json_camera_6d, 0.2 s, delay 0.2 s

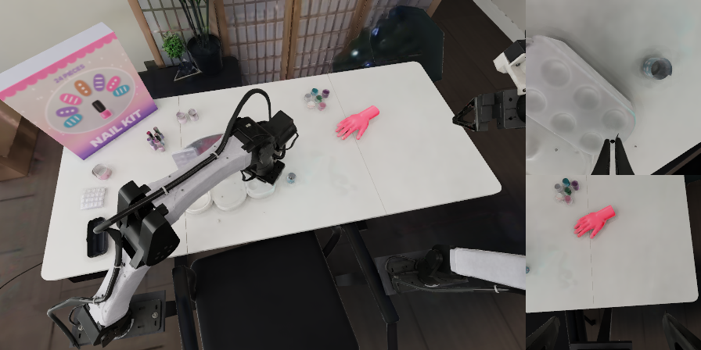R 443 -118 497, -7 -6 100, 99 -10 6, 92. L 8 1 706, 12 29 95, 85 47 -25, 3. Camera 724, 0 -43 -90
{"right": {"position": [0.443, -0.118, 0.497], "rotation": [-0.100, -0.993, -0.068, 0.993, -0.104, 0.063], "gripper": 0.092}, "left": {"position": [0.008, 0.001, 0.706], "rotation": [0.515, -0.835, 0.194, 0.849, 0.466, -0.251], "gripper": 0.003}}

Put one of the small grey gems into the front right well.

{"right": {"position": [0.443, -0.118, 0.497], "rotation": [-0.100, -0.993, -0.068, 0.993, -0.104, 0.063], "gripper": 0.092}, "left": {"position": [0.006, 0.010, 0.724], "rotation": [0.519, -0.826, 0.217, 0.851, 0.475, -0.225], "gripper": 0.000}}
